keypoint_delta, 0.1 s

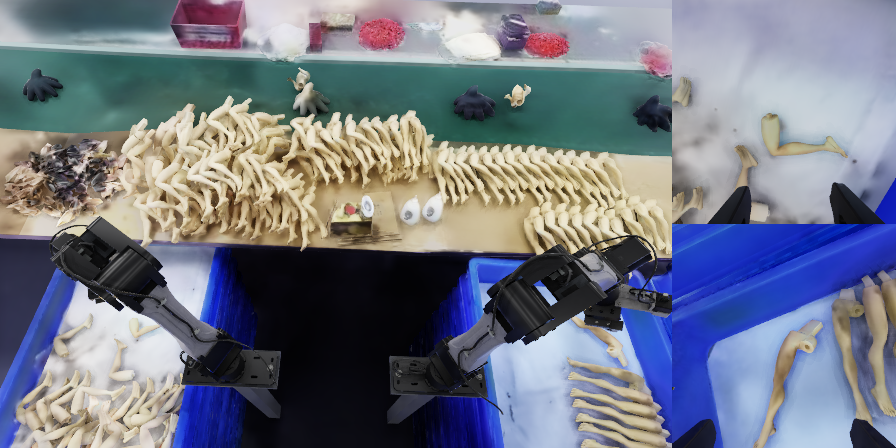R 624 869 306, 64 75 -16, -38 13 -91, 80. L -531 973 390, -14 99 9, 94 10 32, 47. Camera 951, 1 85 52, 100 -1 0

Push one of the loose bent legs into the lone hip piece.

R508543489512488474499493492 L497539498498499493506500497
